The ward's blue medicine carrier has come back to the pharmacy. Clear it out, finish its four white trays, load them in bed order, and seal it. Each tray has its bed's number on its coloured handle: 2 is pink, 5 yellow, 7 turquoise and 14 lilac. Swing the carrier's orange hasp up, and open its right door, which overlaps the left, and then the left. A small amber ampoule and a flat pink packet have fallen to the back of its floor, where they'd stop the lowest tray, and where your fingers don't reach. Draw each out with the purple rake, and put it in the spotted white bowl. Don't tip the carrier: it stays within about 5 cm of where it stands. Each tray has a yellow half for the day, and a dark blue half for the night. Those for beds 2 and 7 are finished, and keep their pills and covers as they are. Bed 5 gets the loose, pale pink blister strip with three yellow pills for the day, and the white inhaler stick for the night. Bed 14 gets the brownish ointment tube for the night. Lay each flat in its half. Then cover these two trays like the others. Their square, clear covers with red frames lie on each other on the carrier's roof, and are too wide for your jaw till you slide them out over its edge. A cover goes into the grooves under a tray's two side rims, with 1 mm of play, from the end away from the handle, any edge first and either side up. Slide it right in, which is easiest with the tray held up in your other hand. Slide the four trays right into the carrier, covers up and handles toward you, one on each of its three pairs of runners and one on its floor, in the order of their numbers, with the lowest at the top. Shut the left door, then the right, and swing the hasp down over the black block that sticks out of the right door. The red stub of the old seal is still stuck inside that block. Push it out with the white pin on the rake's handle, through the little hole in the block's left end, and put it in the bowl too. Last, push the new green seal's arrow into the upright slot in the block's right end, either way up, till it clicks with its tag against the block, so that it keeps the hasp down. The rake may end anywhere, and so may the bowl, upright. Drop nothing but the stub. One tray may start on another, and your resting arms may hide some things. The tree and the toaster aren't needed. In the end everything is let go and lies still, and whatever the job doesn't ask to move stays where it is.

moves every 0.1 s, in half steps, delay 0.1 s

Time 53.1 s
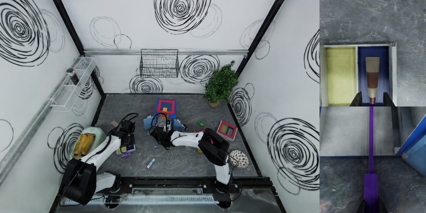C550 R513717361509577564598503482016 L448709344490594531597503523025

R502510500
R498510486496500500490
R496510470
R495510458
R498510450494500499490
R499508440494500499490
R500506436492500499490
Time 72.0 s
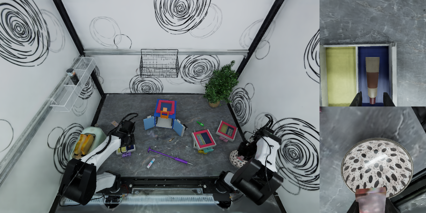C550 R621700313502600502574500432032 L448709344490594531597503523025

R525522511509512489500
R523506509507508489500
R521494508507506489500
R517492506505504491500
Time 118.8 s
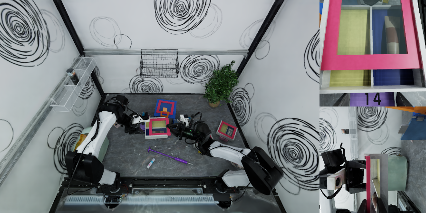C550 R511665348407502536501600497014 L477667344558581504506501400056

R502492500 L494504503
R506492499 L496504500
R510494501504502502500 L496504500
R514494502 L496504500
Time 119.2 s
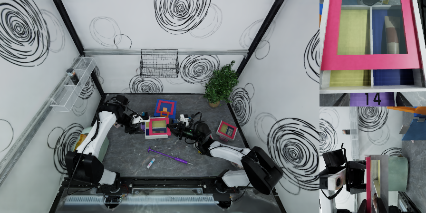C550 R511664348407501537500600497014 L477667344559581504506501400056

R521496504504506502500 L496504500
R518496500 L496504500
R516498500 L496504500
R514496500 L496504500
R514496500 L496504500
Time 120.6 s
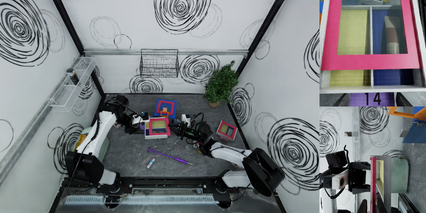C550 R514664348408500539499600498014 L477668344558582504506501400056

hold
hold
R500500500500498498487
R500500500500500498487
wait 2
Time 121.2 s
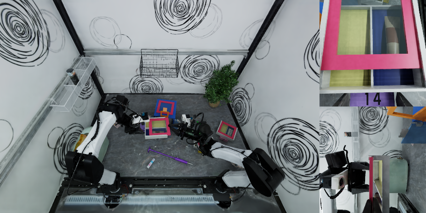C550 R514664348408500539500600498004 L477668344558581504506501400056

hold
hold
hold
R488500497500496500497
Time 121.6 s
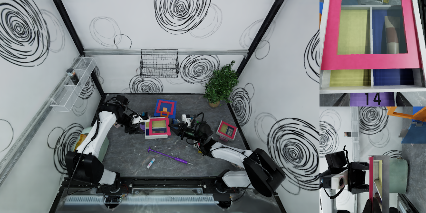C550 R514664348408500539500600498004 L477668344558581504506501400056

R477500495500494500497
R471502495498492500497
R466502498498490498497
R459504497498490498497
R457504493498488500497 L504500500
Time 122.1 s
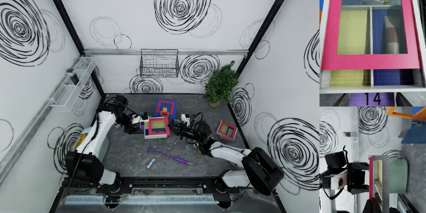C550 R513664349408501539500600498004 L476668344558582505507501400056

R465502490498490500497 L506498499
R473500491498492500497 L508498499
R479500490498492500497 L508496499
R481500490498492500497 L508496499
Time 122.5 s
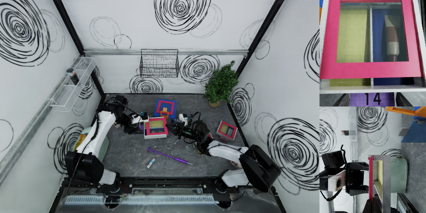C550 R510665349407502537501600498004 L475668344557582505508500400056

R481500490498492500497 L506496499
R483500492498492502497 L504498502
R485500492498494502497 L502498500
R489500491498494502497 L502496500
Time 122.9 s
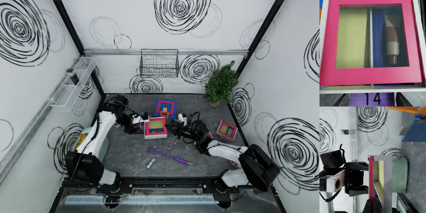C550 R509665349407502537501600498004 L476668344557582505508500400056

R491498491 L504496500
R493498491 L504496500
R495498491 L504496500
R495498493 L504496500
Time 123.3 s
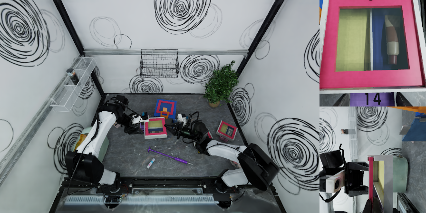C550 R508665349407502536501600497004 L476668344557582505508500400056

R497498492 L504496502
R497498492 L504496502
R497498492 L504496502
R497498494 L504496502
R497498494 L504496502
R497498494 L504496502
R497498494 L502496502
R497498494 L502496502
R497498494 L502496502
R497498494 L502496502
R500498496 L502498502
R500498496 L502498502
L502498502
R500500498
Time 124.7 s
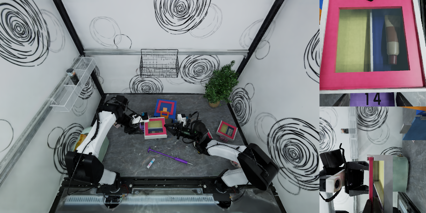C550 R508665349407502536501600497004 L476668344557582504507500400056

R500500498500500500514
R500500498500500500509
R502500504500502500506
R517510528498516496500 L496502500496492502490
R520512536498520496500 L494502501494490503490
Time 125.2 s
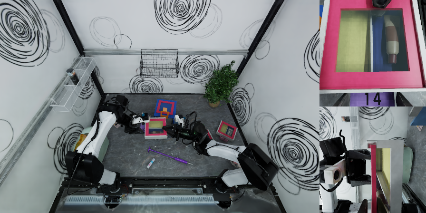C550 R505663343404499526499600498013 L477668344558581505503503400056

R518512532498518496500 L494502501494490503490
R515512528498516496500 L494502501494492503490
R513512525498514496500 L494502501496494502490
R510512517498510496500 L494504499
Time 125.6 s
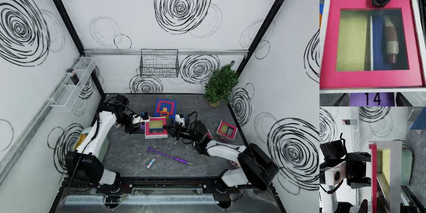C550 R506663345404499529499600498013 L477667344559581505506502400056

R507512511498508496500 L496504496
R503508506 L496502496
R518508500500498496500 L496502496
R534510494500494496500 L498502496
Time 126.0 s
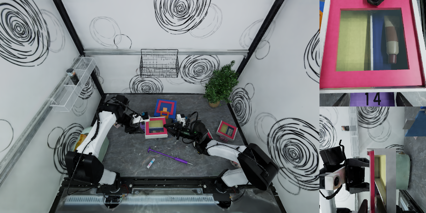C550 R507664348406501534500600496013 L477668345558581505507501400056

R555518491499492492500 L500502496
R564522482501490490500 L500502496
R565540470503488475540 L502500496498484500490
R564554460508488463540 L507500495498468500490
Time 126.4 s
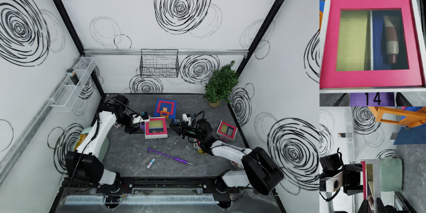C550 R518668351408507538505600494022 L477668344558581505508501400056

R574568443514486444539 L514500480500442498490
R587584431516486430519 L521498469502424498490
R602590426518488417510 L524498461505408493490
R610590425522486411500 L527496469509398491490
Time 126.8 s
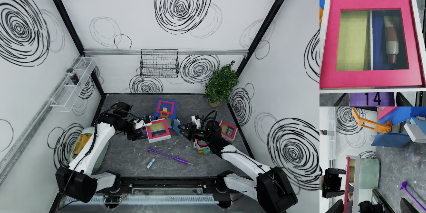C550 R532675346413527541531595503070 L481668335557581515528497404056

R615582432523488407500 L530514494512400486490
R620576440525490406500 L531526525516402482490
R613564446526494414500 L532556563518404480490
R605550455527498424500 L534574587521406475490
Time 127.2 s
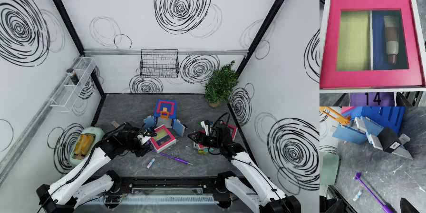C550 R551685338432557547569571513070 L488675322551580530556495417056

R605550455527498424500 L538590598525408473490
R611562453525500419500 L542596602527410471490
R607574453519500419500 L541592594527418475490
R600570456515500424500 L538582586527426477490
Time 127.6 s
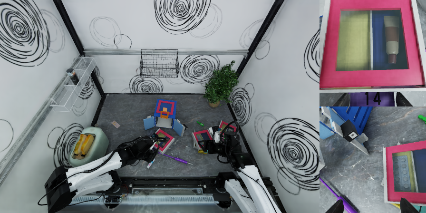C550 R568691332459568561591536520070 L492700325537583542580495440056

R579560469509498439500 L536556586526440485490
R560548477509498453500 L534542587523452493490
R535544488504496469500 L524526582518462500490
R515546494504496483500 L507538562507472509490
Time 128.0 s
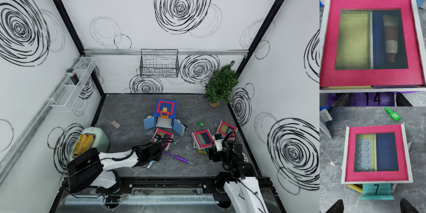C550 R581700327483574565598505519070 L499713334528579554591496459056

R504530500503496494500 L488538536501480512490
R497512506506496499500 L474538517500484514490
R493492513508496501500 L464538502498486514490
R493492513506496503500 L464538500498488514490
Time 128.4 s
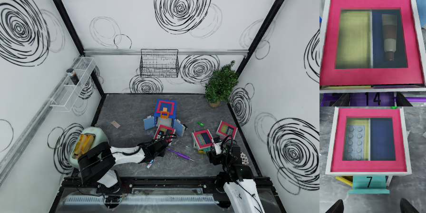C550 R583706325488576564598499520070 L504713340526577558593496463056

R493492511507498505500 L464538500498488514490
R491492511507498505500 L464538500498488514490
R489494509507496505500 L464538500498488514490
R491496507505498505500 L464538500498488514490
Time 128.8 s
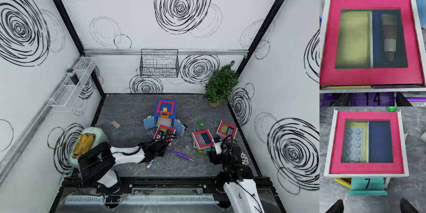C550 R583705326488575565598498520070 L504713340526577558593496463056

R492498503 L462538500498488514490
R494498501 L464538500498488514490
L464538500498488514490
L464538500498488514490
